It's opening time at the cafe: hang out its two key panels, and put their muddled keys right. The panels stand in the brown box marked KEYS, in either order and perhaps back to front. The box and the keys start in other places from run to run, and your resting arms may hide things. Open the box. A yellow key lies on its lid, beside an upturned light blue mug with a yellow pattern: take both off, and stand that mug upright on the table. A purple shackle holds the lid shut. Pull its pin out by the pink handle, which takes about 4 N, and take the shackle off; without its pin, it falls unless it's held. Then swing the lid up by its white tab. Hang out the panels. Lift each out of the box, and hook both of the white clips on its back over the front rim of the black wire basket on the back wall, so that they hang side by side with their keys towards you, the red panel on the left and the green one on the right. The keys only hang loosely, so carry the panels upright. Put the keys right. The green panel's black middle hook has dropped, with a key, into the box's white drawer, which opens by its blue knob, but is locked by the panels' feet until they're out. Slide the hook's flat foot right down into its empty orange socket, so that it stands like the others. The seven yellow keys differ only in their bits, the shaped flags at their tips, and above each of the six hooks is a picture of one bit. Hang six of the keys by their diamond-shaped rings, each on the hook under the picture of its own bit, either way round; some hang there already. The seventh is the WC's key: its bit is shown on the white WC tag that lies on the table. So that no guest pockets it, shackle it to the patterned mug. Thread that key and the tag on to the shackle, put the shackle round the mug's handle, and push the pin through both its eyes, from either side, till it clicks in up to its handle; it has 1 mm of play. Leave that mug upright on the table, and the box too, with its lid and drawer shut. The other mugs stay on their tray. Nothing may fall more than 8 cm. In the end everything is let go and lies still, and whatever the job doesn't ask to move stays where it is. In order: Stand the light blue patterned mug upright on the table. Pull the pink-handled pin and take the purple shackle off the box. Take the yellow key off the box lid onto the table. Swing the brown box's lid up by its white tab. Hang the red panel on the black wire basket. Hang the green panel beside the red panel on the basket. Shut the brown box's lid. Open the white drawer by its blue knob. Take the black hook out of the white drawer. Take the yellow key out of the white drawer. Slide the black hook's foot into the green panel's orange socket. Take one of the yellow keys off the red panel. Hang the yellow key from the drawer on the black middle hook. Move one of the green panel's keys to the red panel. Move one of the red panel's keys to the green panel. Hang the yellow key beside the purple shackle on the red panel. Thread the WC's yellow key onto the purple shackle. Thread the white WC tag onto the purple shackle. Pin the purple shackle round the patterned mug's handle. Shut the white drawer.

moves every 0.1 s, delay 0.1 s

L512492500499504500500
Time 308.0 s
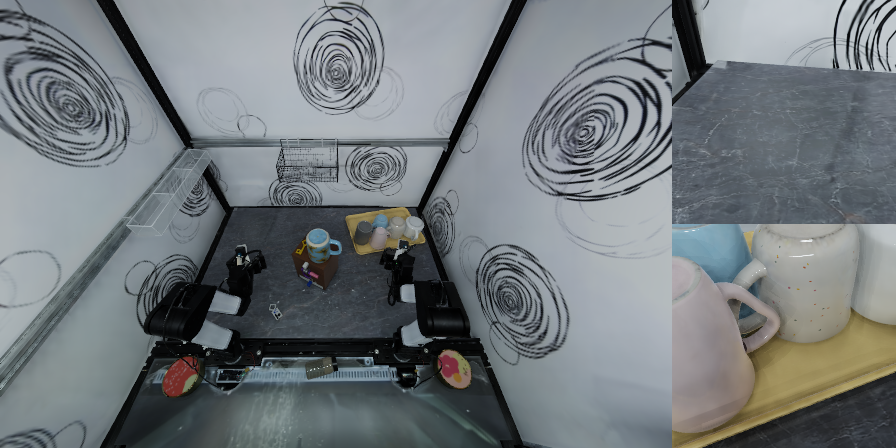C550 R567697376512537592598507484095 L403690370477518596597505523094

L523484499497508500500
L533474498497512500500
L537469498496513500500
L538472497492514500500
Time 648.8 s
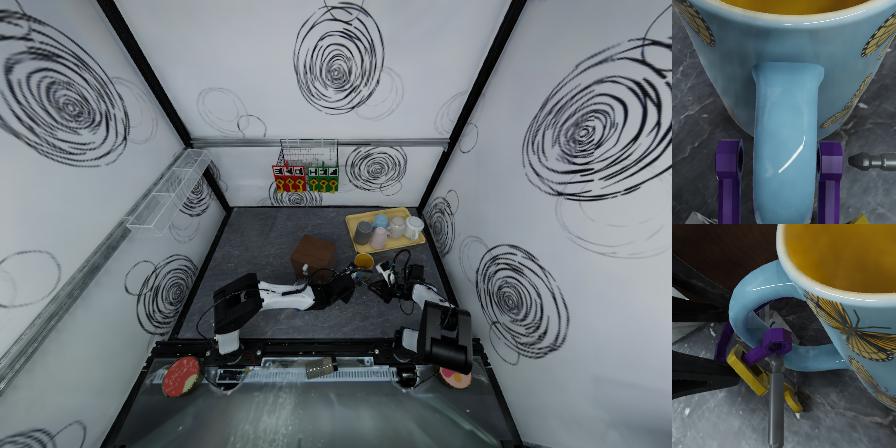C550 R533701336418547534556548568013 L514704342545569557579499438040

L504500492
L505500491500502500490
L504500491
L504500492
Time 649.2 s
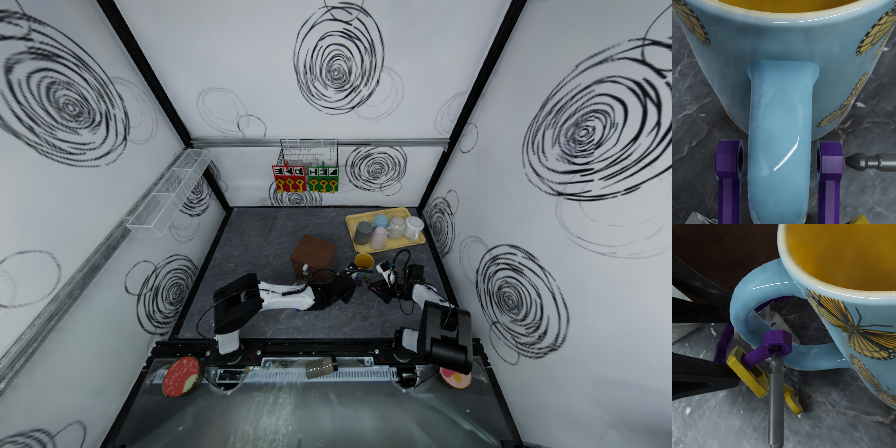C550 R533701336418547534556548568013 L514704341546569557578499438040

L503500494
L503500494
L503500494
L503500494
L502500495
L501500497
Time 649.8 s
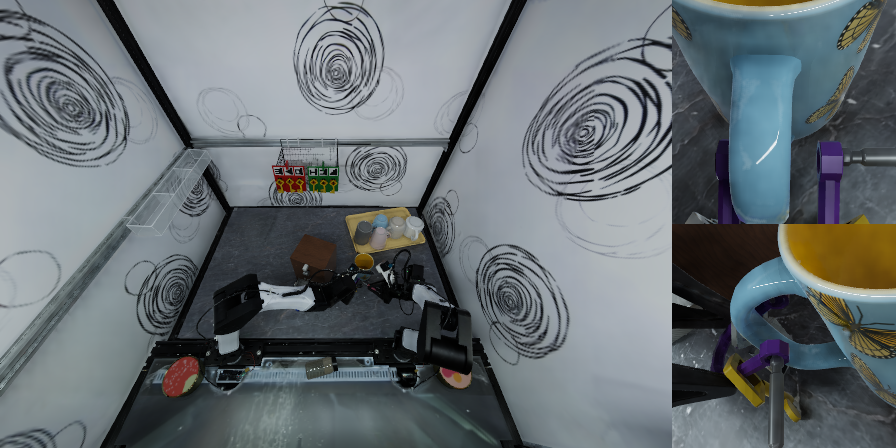C550 R533701335418547534556548568013 L515704340546569556578499437040

L501500497
L501500498
L501500498
L501500498
L501500498
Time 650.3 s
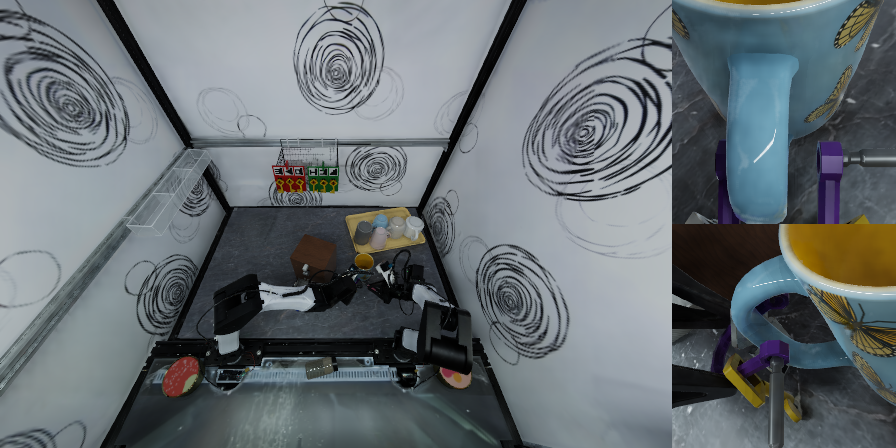C550 R533701335418547534555549568013 L515704340546568557578500437040

L501500498
L501500498
L501500498
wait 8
R497499503501499500508
R494499506
R492499508
R492500509
R492500509 L498500502
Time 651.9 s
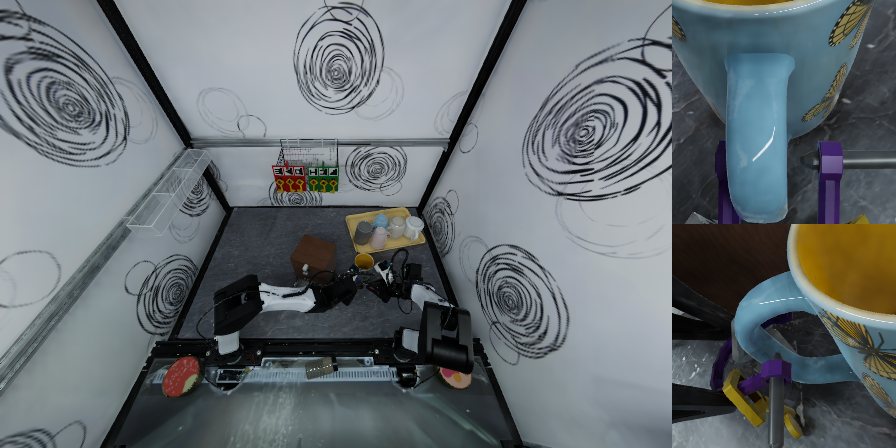C550 R531701337418547533554548569014 L515703339546568557578500437040

R492500510 L498500502
R492500510 L498500502
R493500509 L498500502
R494500509 L498500502
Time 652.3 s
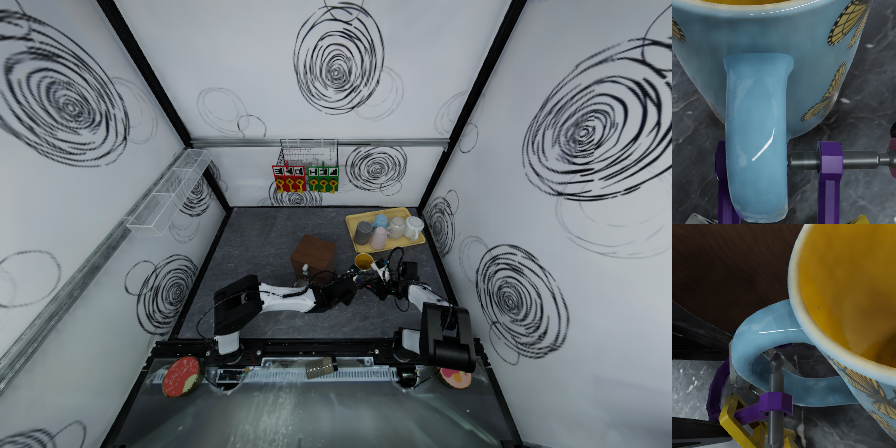C550 R529701338418547533555548569014 L515703339546568557578500437040

R494500508 L498500502
R494500509 L498500502
R494500509 L498500502
R495500508 L498500501
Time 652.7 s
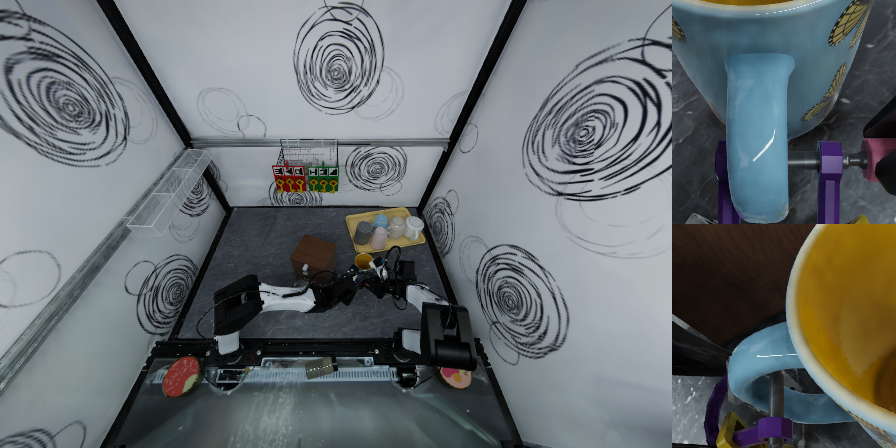C550 R527701340418547533555548568014 L515703340546568557578500437040

R494500508
R494500508
R493500508 L501500498
R495499507 L502499498
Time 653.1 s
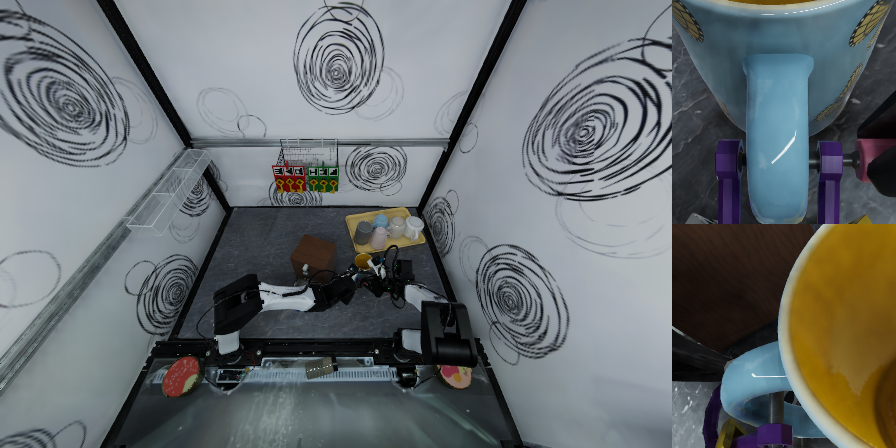C550 R525701341418547533555549568014 L514704341545569557579500438040

R496499506 L503499497
R498499505 L504498496
R498499505 L504499496
R498499504 L504499496
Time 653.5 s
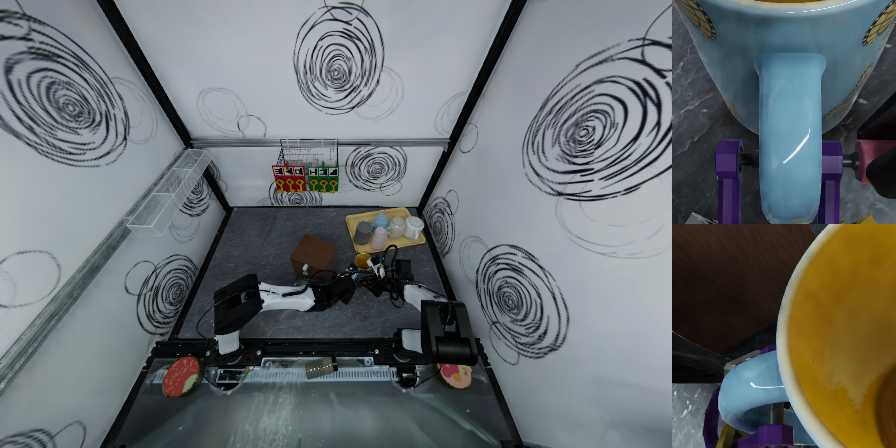C550 R525701342418547533555549567014 L514704341544569558579500439040

R498499504 L504499496
R498498504 L504498496
R499498504 L504498496
R499498504 L504498496
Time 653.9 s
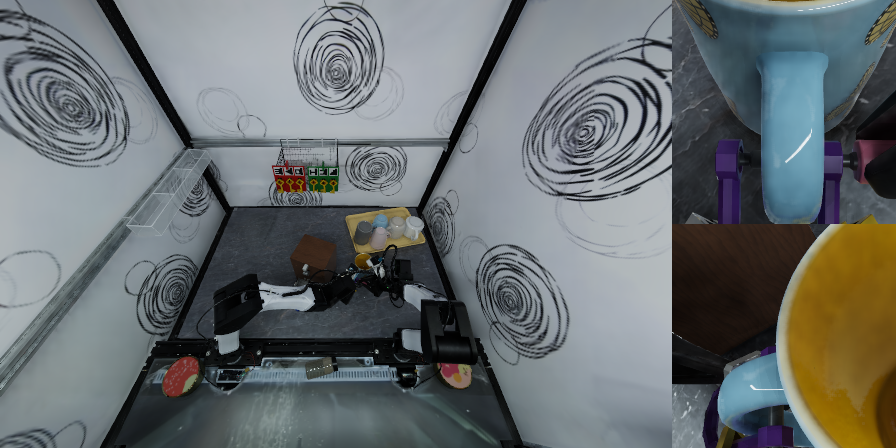C550 R525701342418547533555549567014 L514704341544569558579501439040

R499498504 L504498496
R499498503 L504498497
R500498503 L504498497
R501499502 L502499498
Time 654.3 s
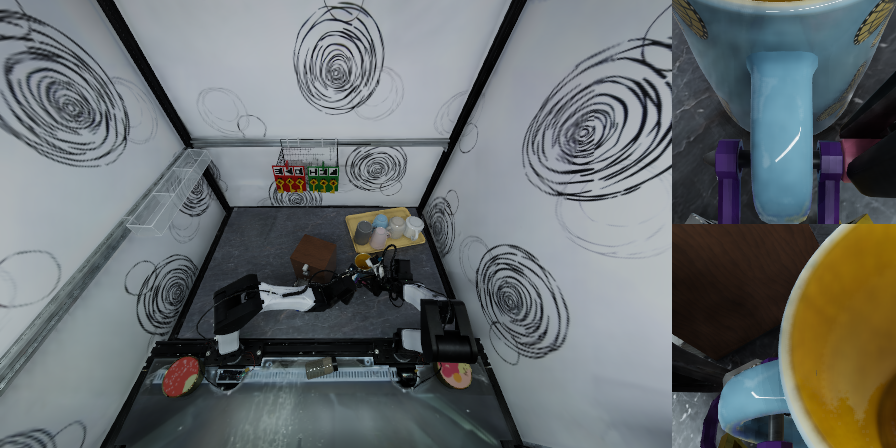C550 R524701342418547533555549568014 L514704340545568558579500438040

R501499502 L502499498
R501499502 L502499498
R500499503 L503499497500502499508
R499499504 L504499495
R498499505 L504499495
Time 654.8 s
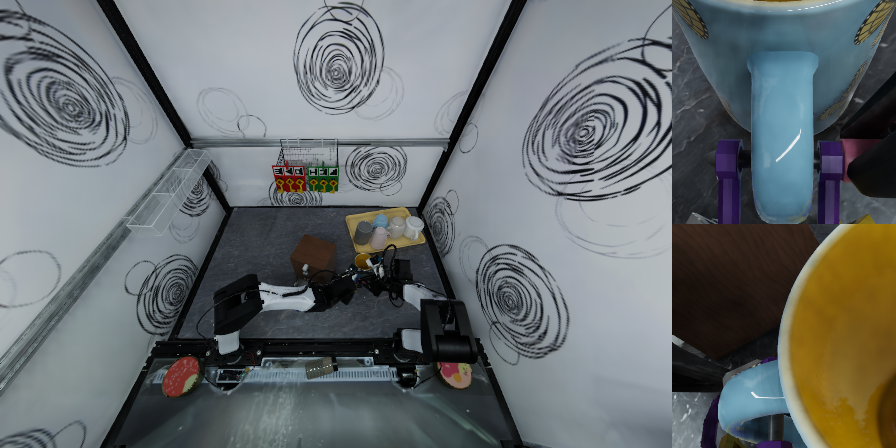C550 R524701342418547533555549568014 L514704340545569558579500438040

R497498506 L504498495
R498498505 L505498495
R499497505 L505498495
R499498504 L506498495499503499500
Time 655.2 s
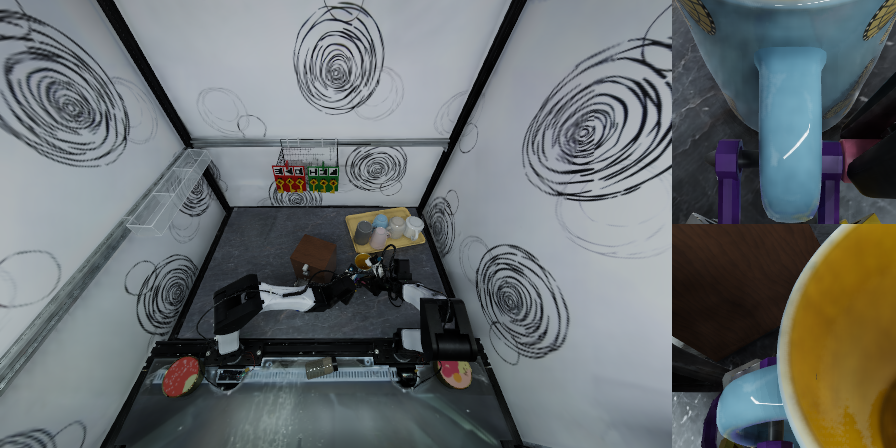C550 R524701342418547532555549567014 L514704341544568558579501439040

R499498504 L506498494499503499500
R499498504 L506498494499503499500
R500497505 L506498494499503499500
R500497505 L506498495499503498500
R500497504 L506498494499503499500
R500499502501500500490 L504498497499502499490
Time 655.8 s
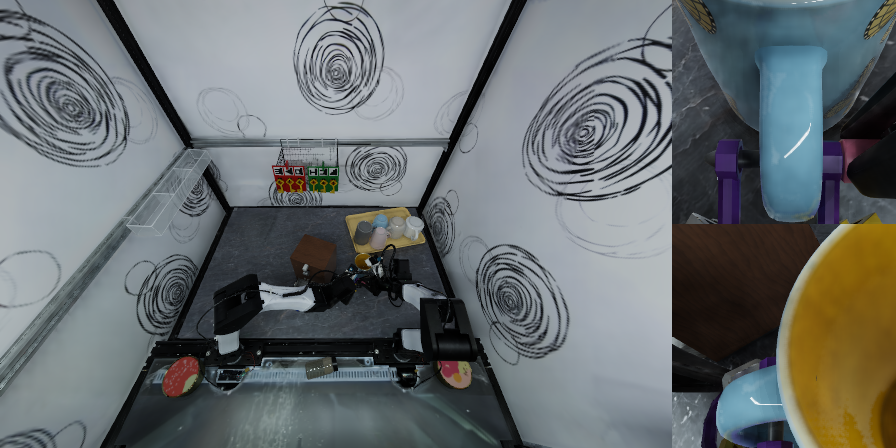C550 R524701342418547532555550567014 L514704341544569558579501439040

R501500500500500500490 L501499500500501499490
R501500500500500500510 L500499501500500499490
R501500500500500500510 L498499502
R509496495500500500508 L498499502
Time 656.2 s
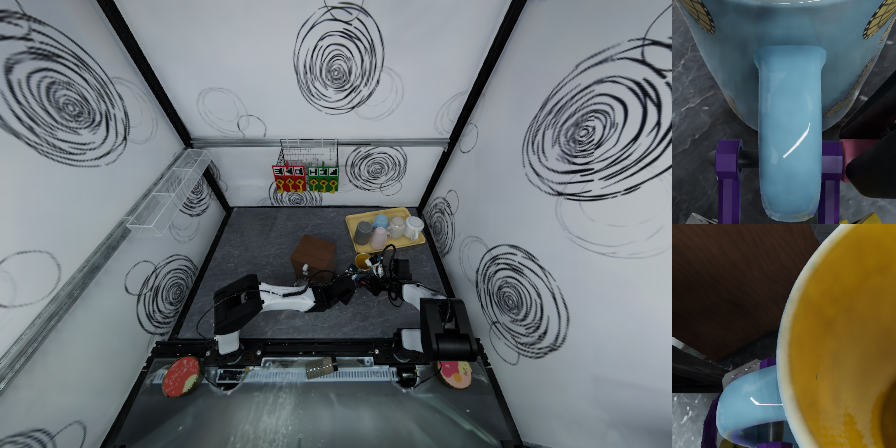C550 R523701343418547533555549568018 L515704339545569556578500437040

R516495486 L492498512502495500490
R521491481 L490497515502493501490
R523487477 L488497518503492501490
R518479471495497501500 L487497520503491501490
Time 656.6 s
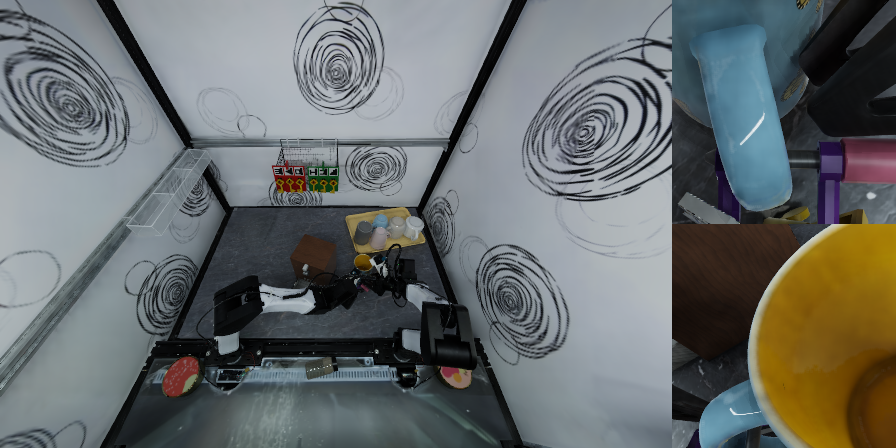C550 R530698343420547538558544568022 L517705335550570551574497432040

R515472466493496503500 L486497521504491501490
R509463467492495504538 L487502519504491501490
R504459467491495505538 L488509517504492501490
R496472469490496506519 L490508515503493501490
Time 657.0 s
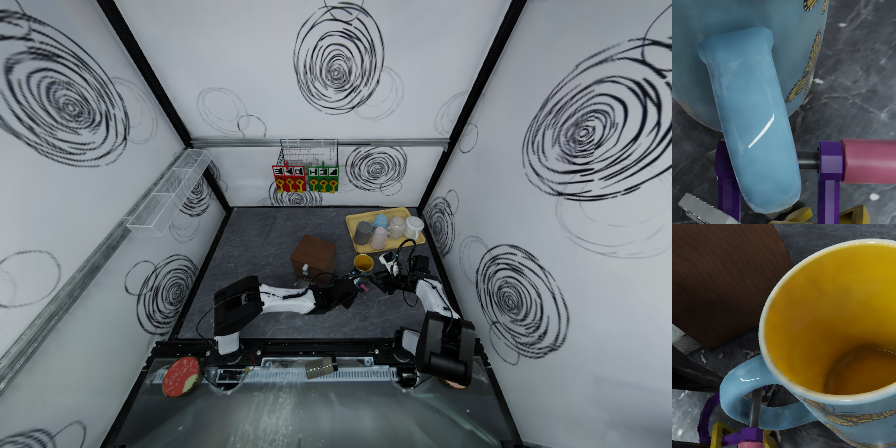C550 R536689341421548538559541570050 L516705336549570553574498433040

R493473471490497507500 L492513513502494501490
R492472474489498507500 L494518513502494501490
R494475480491499507500 L494518513502494501524
R494482483492499507500 L493518512502494502524
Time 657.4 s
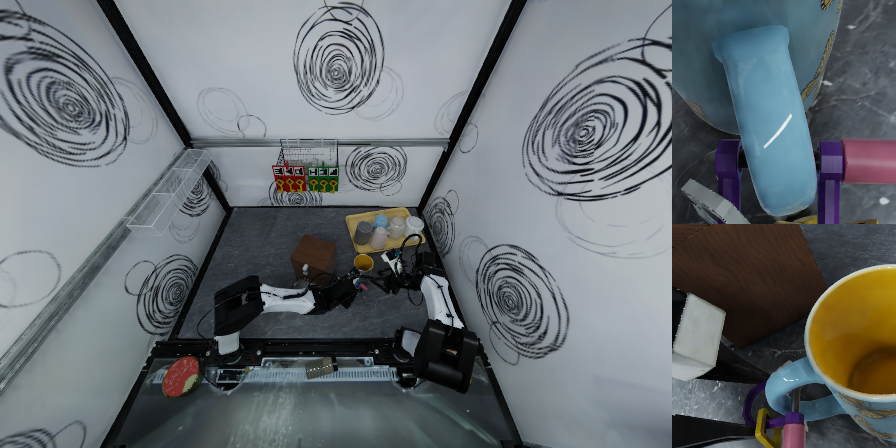C550 R537681338421549536557541571059 L516706337549569554575498434043

R494493481491499507500 L492514511501494502515
R494496483491500506500 L492512511501495502500
R495495486493500506500 L491513511501495502500
R495495487493500506500 L492513510501495502500
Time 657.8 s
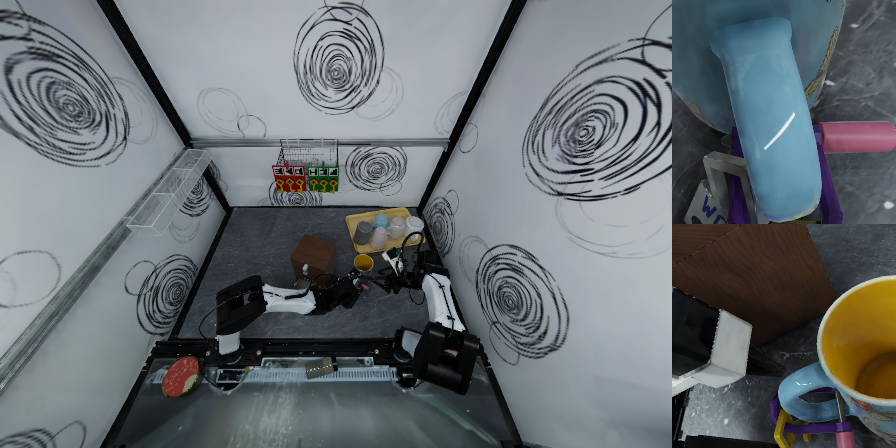C550 R537679337420549534556543571060 L516707337549568554575499434062

R496495488494500505500 L489503503501496502500
R496496490495500504500 L489491493
R497497492496500503500 L489478487
R498499494497500502500 L489466484
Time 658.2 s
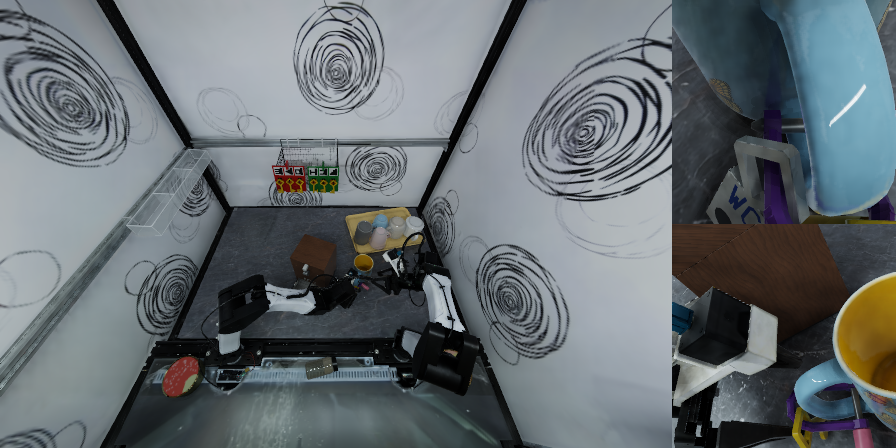C550 R536677334418547533555547569060 L512709339544570557578501438062

R499500497 L488461480
L485466477499500500500
L475483471497499502460
L468496467496498504460
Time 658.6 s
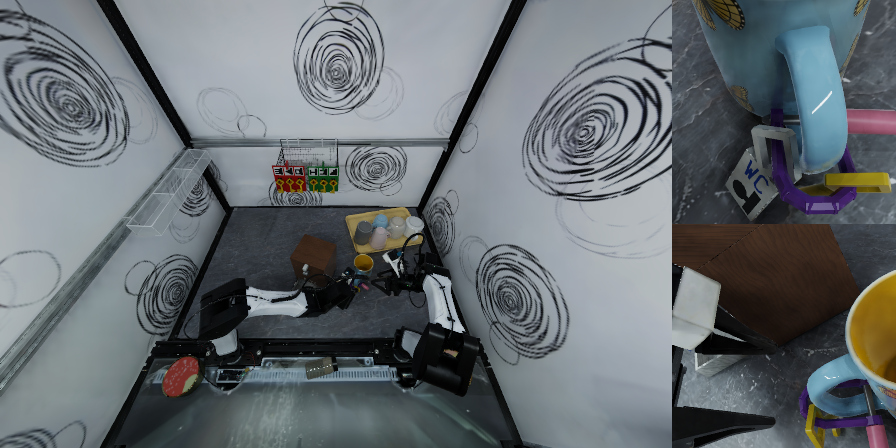C550 R535677333417547532554549568060 L509698334546567557578499438043

L468502469496498505467
L467503472496497504486
L465501475496496502493
L463502476497496502500
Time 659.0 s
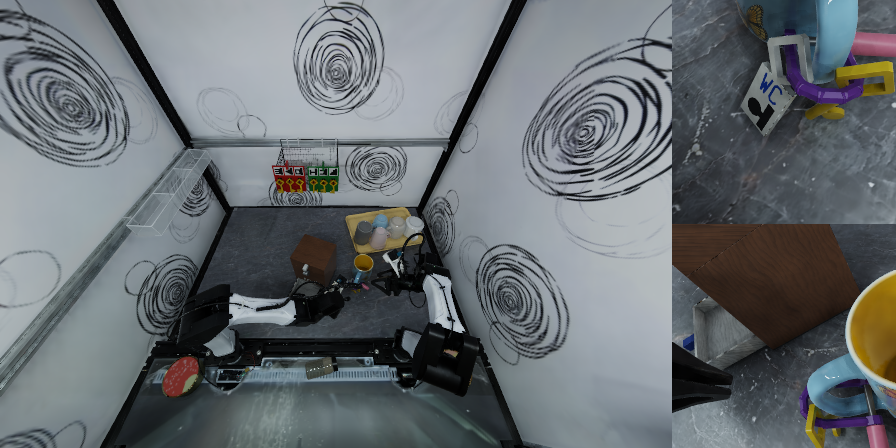C550 R535677333417547532554549568060 L501701326543571556579500439009

L460502478496495502500
L459502480496494502500
L458503483496493503500
L456505485496493503500
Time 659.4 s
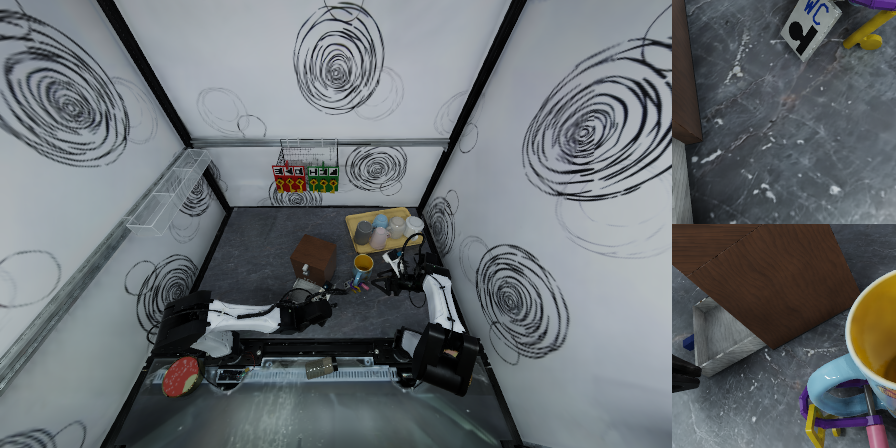C550 R535677333418547532554549568060 L487702319539574555583498444009

L454507486496492504500
L454508487496492504500
L455508487497492504500
L458508488497492504500
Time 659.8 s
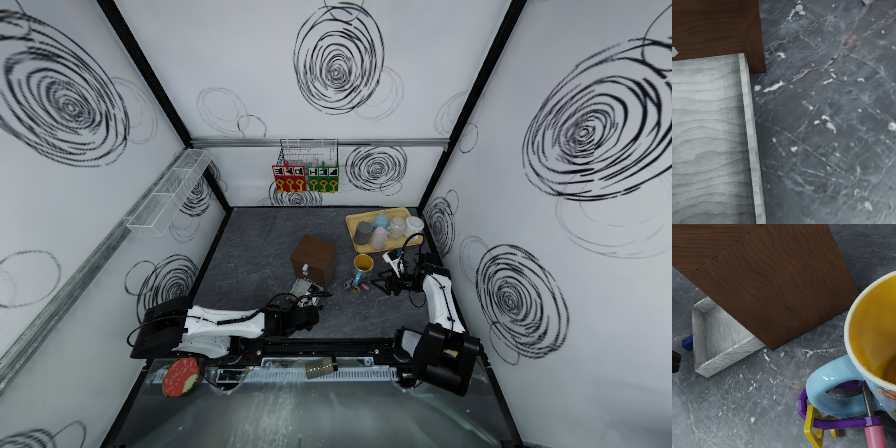C550 R535677334418547532554549568060 L475704316534576555587496451009

L461508489498493505500
L466507491498493505500
L475505494499495504500
L477505494499496504500
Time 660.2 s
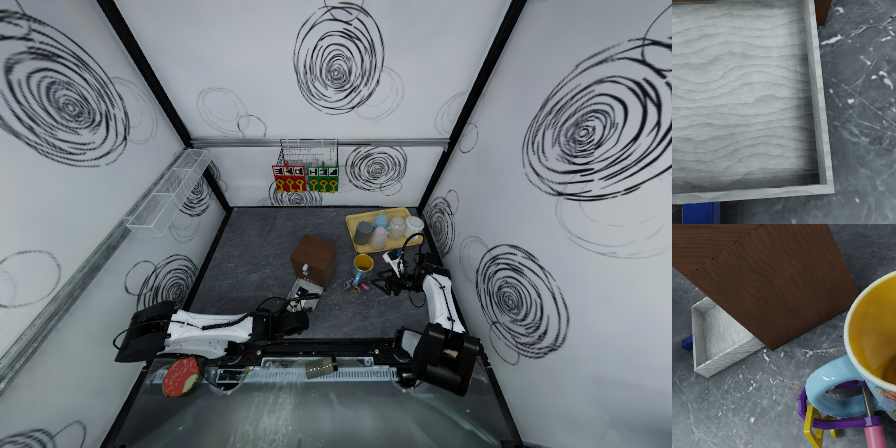C550 R535677334418547532554549568060 L467705314530577555590496456009

L479505494499497504500
L479504494499497505500
L480504495499498505500
L481504495500498505500
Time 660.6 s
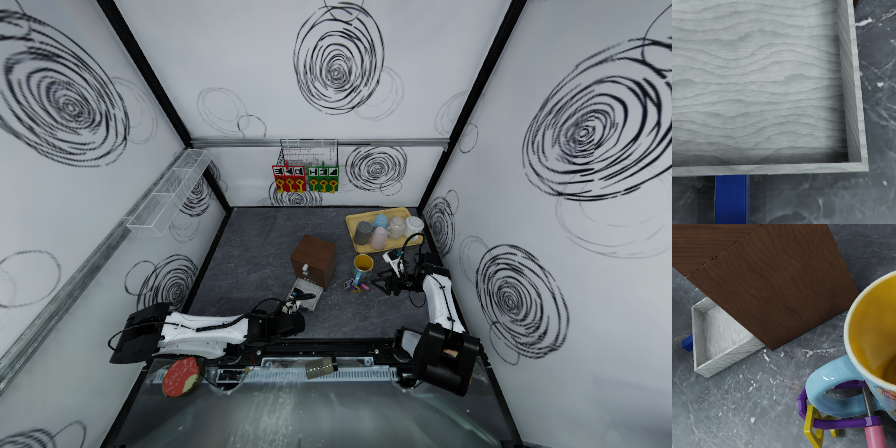C550 R535677334418547532554549568060 L463706313528578556591496459009

L481505495500498505500
L481504495500498505500
L483504496500498504500
L486503496500499504500
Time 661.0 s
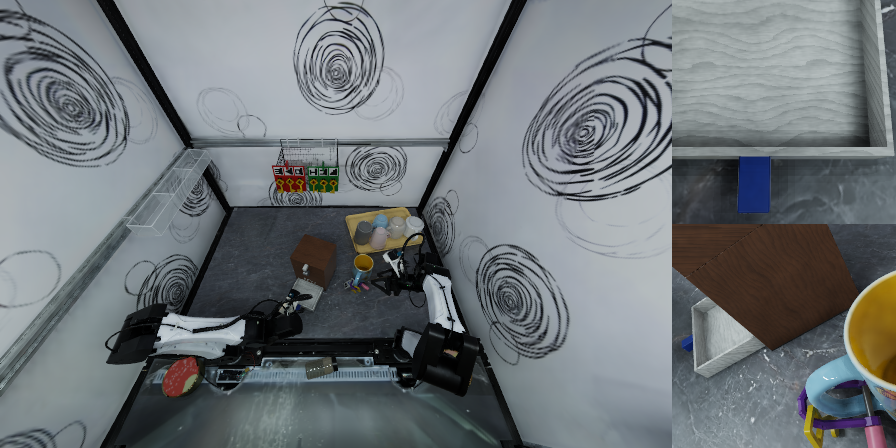C550 R535677334418547532554549568060 L460707312527579556592496462009

L488502497500500504500
L490502497500500504500
L490502497500501504500
L490502497500501505500
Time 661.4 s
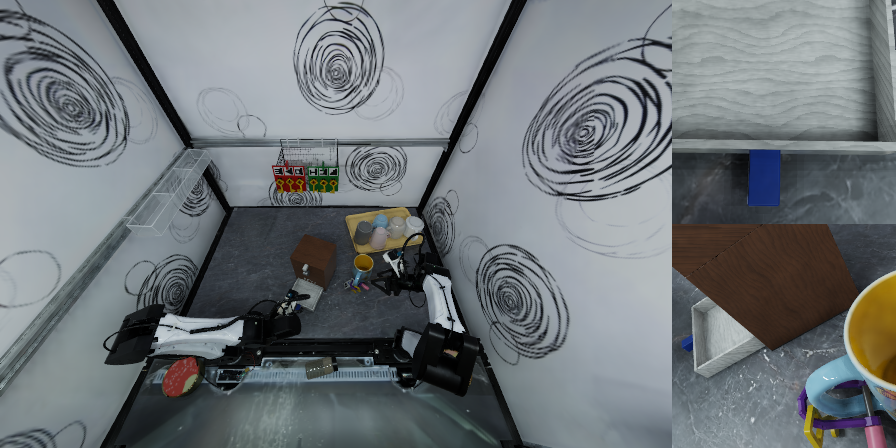C550 R535677334418547532554549568060 L459707312526579556593496462009

L491502497500501505500
L492502498500501504500
L495501499
L497500500
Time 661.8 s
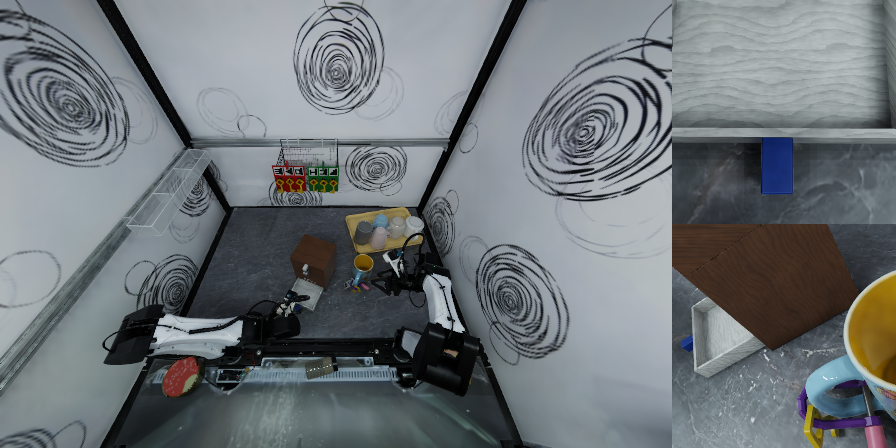C550 R535677334418547532554549568060 L457708311524580555592498462009

hold
hold
hold
hold
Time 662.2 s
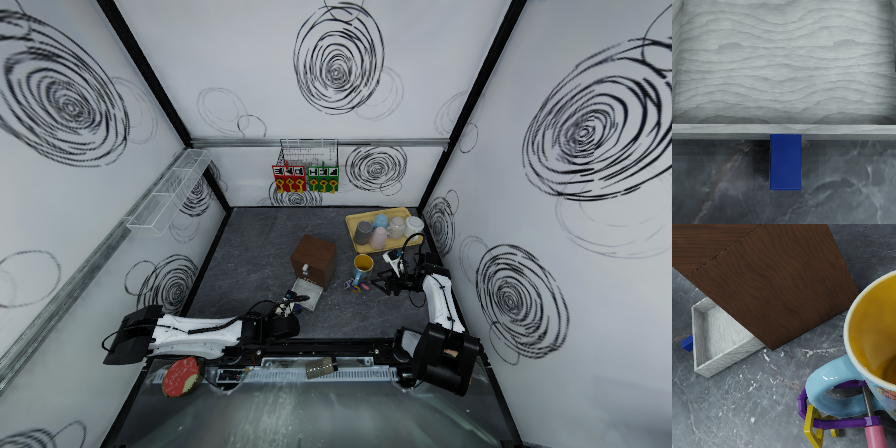C550 R535677334418547532554549568060 L457708311523580555593499462009

L502510503
L503519505500499500500
L506522512503499499500
L512516519505499496500
L518505528509499492500
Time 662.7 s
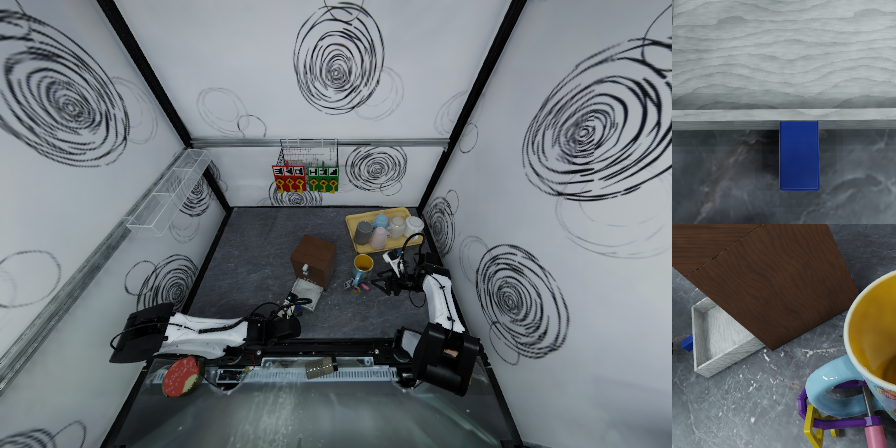C550 R535677334418547532554549568060 L455714312520581556592503462009

L523497533512500490500
L524494533513501490500
L523492532514501490500
L522490529514501490500
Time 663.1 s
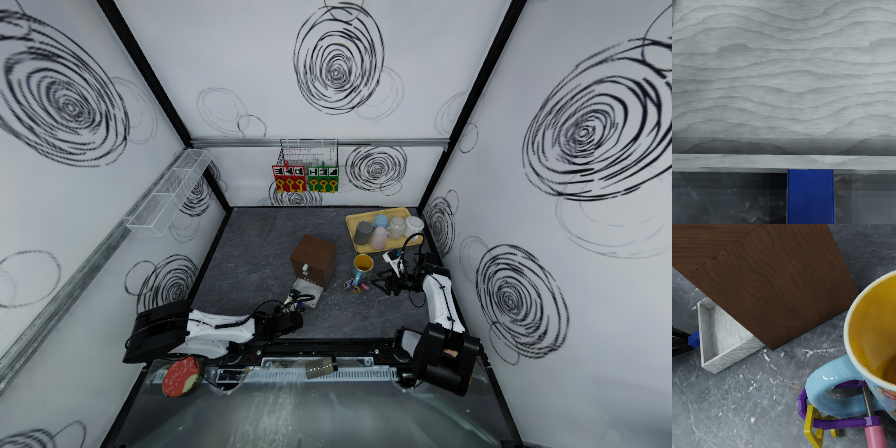C550 R535677334418547532554549568060 L458717319522575562593503463009

L521489526514501490500
L520488524514501490500
L519488524514500489500
L517488524513500489500
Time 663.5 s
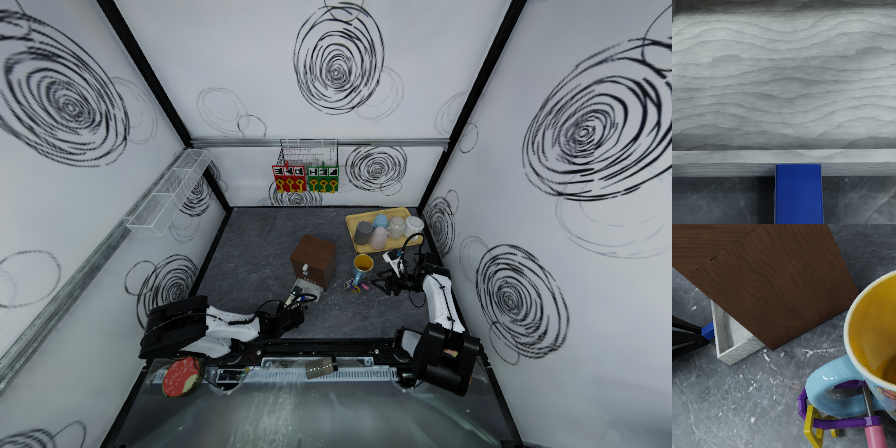C550 R535677334418547532554549568060 L461718325526567569592504461009

L516488523512499489500
L515488521512500490500
L515489520512500490500
L514489521512500490500
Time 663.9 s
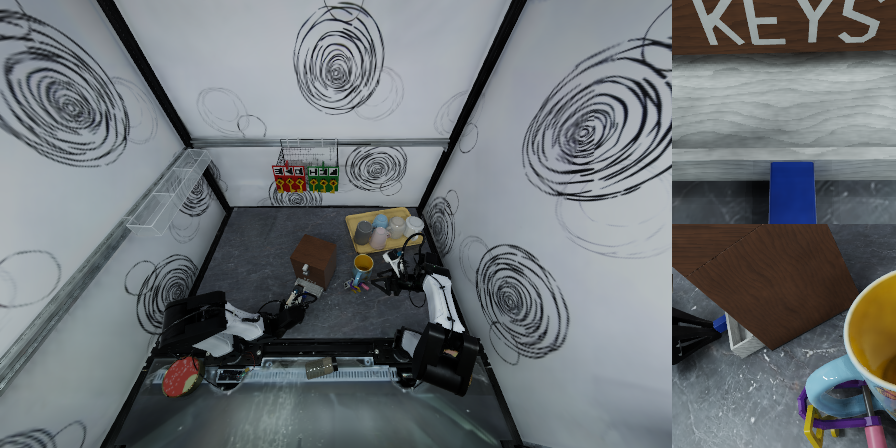C550 R535677334418547532554549568060 L464718330530558576592503462009

L514489521512500491500
L514489521511500491500
L514490521511501491500
L514490522511501491500
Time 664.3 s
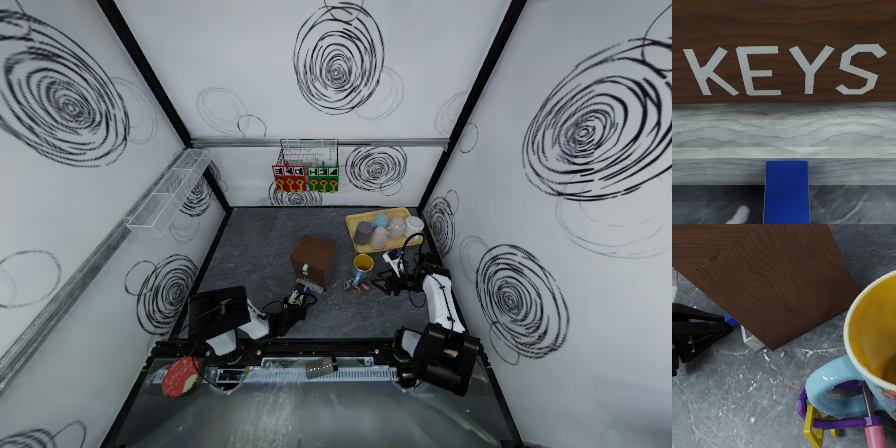C550 R535677334418547532554549568060 L466717335532549581593502463009

L514490523511501491500
L513490517508502493500
L512490512506502494500
L511491508503502495500
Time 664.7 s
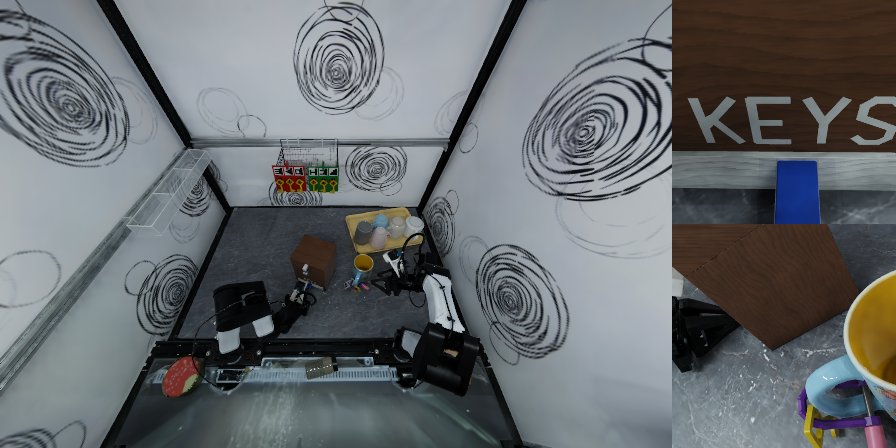C550 R535677334418547532554549568060 L467717339532542585593502463009

L511491507503502494500
L511489503499502495500
L510488499495503497500
L508487494491502499540
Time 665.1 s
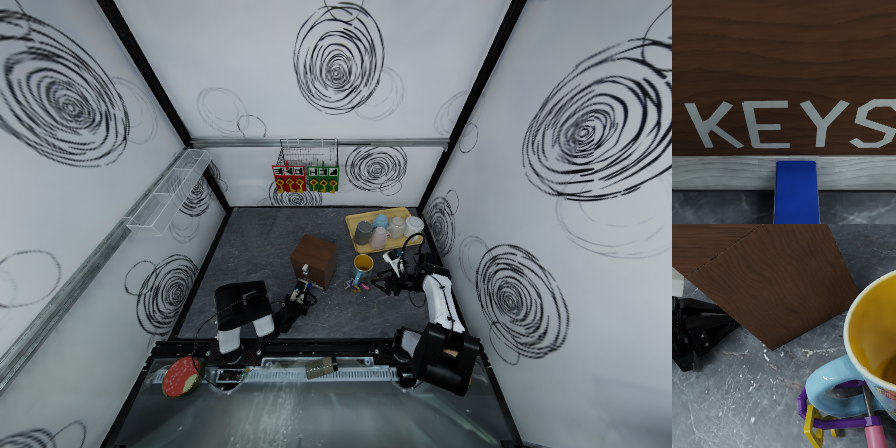C550 R535677334418547532554549568060 L467717339533542585593503463009

L506489492488502500540
L503499492488501502533
L500507490489502504513
L498509488489502504507
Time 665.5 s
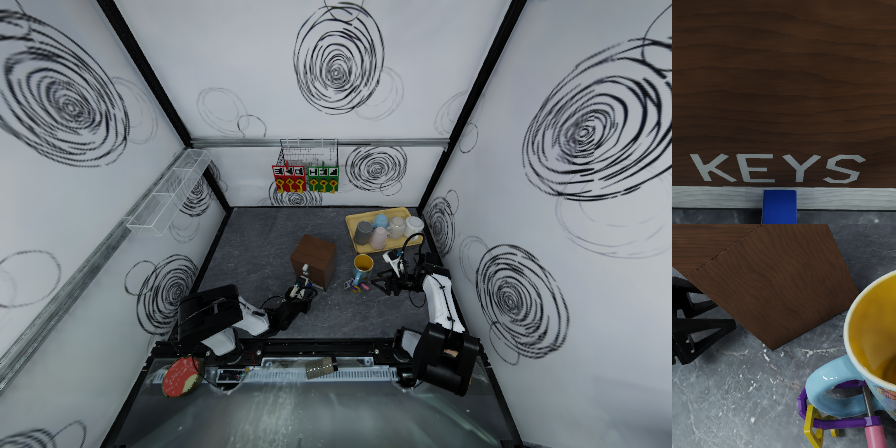C550 R535677334418547532554549568060 L468712338532549581593501462060

L500503489491501502500
L503496490492501499500
L505495491493501499500
L506497493494501498500
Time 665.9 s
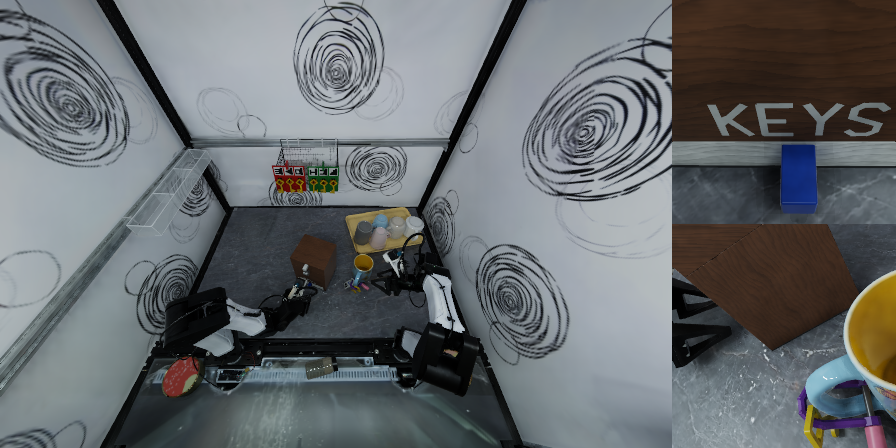C550 R535677334418547532554549568060 L465713336530555578593502463060

L507498496496501498500
L508498497497501497500
L510496499498502496500
L511494499499502495500
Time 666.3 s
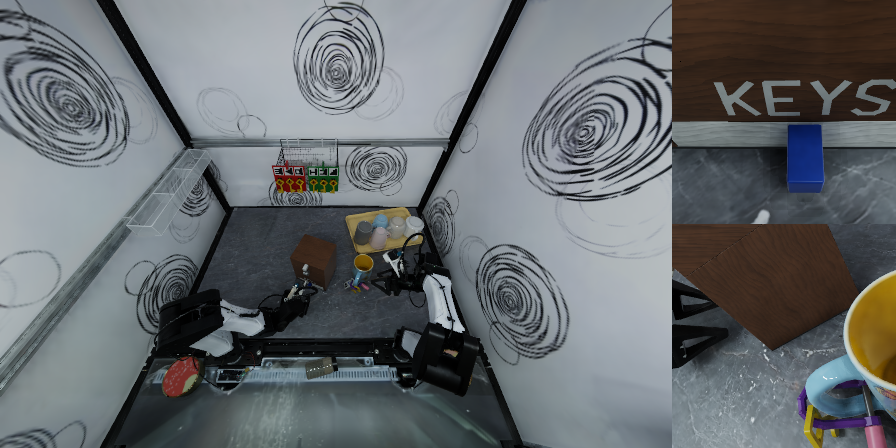C550 R535677334418547532554549568060 L464714334529558576593503463060

L510494500499501496500
L507495500500501497500
L504497500
hold
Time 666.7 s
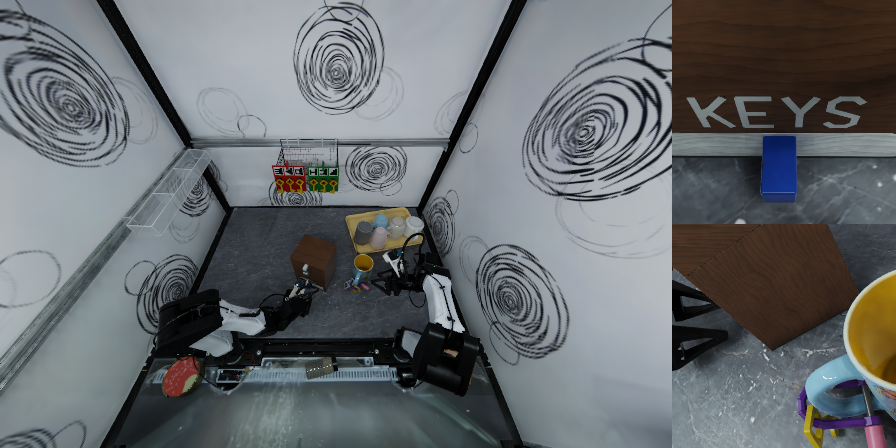C550 R535677334418547532554549568060 L467713334531558575592500462060

hold
hold
hold
hold
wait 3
